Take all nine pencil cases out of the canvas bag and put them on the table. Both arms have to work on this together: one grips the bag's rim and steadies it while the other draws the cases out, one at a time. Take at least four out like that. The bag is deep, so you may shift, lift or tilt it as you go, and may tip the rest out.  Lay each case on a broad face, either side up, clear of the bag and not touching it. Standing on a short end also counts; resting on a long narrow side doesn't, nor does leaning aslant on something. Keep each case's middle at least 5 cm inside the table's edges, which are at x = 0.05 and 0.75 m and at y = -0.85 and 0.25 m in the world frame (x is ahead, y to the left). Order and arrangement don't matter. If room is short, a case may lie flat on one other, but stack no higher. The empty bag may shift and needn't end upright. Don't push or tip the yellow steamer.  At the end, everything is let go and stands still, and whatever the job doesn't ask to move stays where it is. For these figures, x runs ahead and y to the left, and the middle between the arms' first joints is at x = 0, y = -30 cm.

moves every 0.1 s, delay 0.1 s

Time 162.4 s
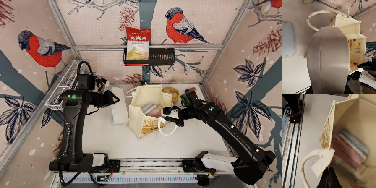C550 R533655329430570512503487599004 L466632347556570544581442491027

L504519487503510496500
L503524486501509495500
L503525486500509495500
L504525488501509495500
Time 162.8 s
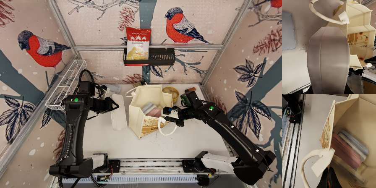C550 R533655329430570512503487599004 L464643343558573537580441491027

L505522489501508495500
L504523487500508494500
L502524487500508494500
L502523487499508493500
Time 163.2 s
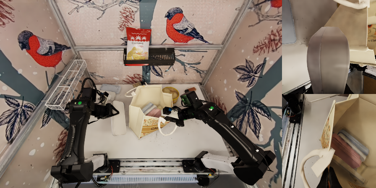C550 R533655329430570512503487599004 L463654339560574529579439492027

L501525486498508493500
L500526485497508493500
L499528484496507493500
L498529484496507492500
